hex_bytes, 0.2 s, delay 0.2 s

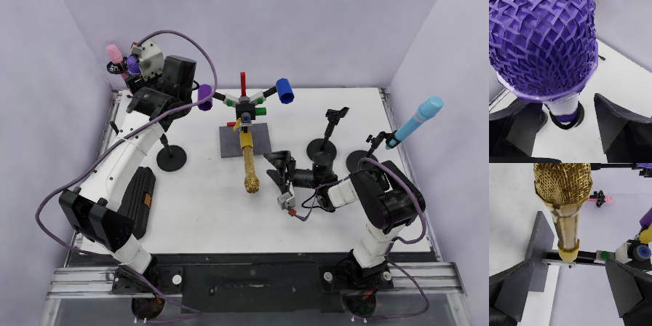R 67 831 485, -96 18 22, -16 -98 10, 88. L -255 584 568, -61 32 72, 76 1 65, 66. Camera 948, -1 86 51, 100 1 0

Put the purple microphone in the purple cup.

8008008008008008000A980D7F87F87FC8047F84A3
